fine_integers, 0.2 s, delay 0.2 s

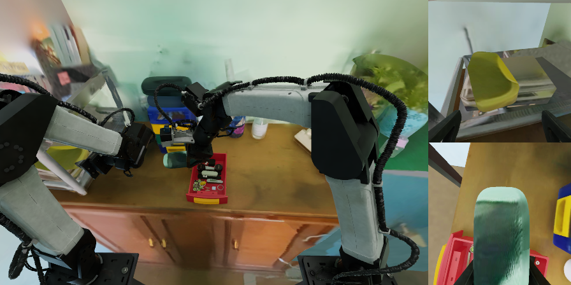R 281 89 109, -7 46 -88, 99 16 1, 46. L 301 411 109, 28 94 -20, 96 -28 1, 92. Camera -90 1 564, 70 2 -72, 2 -100 -1
28124,8851,10865,-17672,-20901,-4472,4602,30098,41062,10924,-15806,-11969,-12990,9232

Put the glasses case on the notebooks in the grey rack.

27106,3333,14696,-14018,-22717,-4592,100,29316,36557,11930,-17733,-10340,-13747,9301
